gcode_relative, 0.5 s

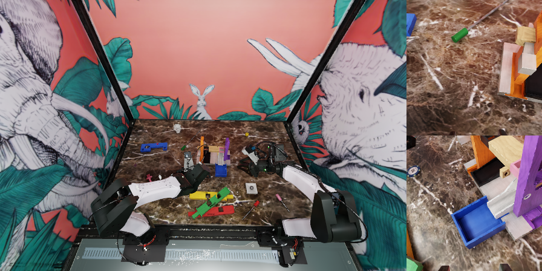R 295 -144 136, 32 78 -54, 86 -48 -18, 38. L 293 119 112, 81 10 -58, 15 -99 5, 32. Camera -129 56 874, 64 -1 -77, 1 -100 1

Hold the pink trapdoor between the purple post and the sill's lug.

T1 G91 G1 X-14.4 Y-30.3 Z-5.7 A-10.8 B8.1 C-4.0 S38.0
T2 G91 G1 X-36.8 Y60.6 Z-1.3 A-1.4 B8.2 C6.6 S33.0
